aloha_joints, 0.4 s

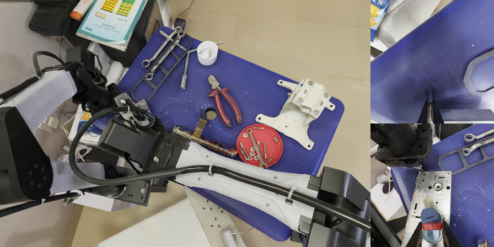R joints 80 127 107 -34 22 31, 157 238 117, 45 48 -75, 68 -73 -6, 23. L joints 19 84 43 -44 9 -19, 231 363 23, 13 -11 -99, 61 -78 17, 3. Camera 33 35 664, 27 16 -95, 20 -97 -10
[0.332, 1.467, 0.747, -0.774, 0.155, -0.339, 0.04, 1.397, 2.218, 1.872, -0.598, 0.378, 0.547, 0.25]

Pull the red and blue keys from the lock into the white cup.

[0.331, 1.467, 0.747, -0.774, 0.155, -0.339, 0.00, 1.394, 2.205, 1.928, -0.661, 0.376, 0.545, 0.14]
